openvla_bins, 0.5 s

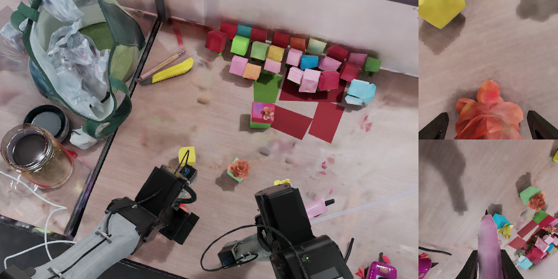R 125 169 789, 0 1 100, -38 -93 1, 26. L -84 160 928, 18 9 98, 82 53 -21, 91. Camera 953, 0 -36 -93

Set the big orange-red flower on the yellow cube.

128 128 128 128 128 128 0 128 128 128 128 128 128 254
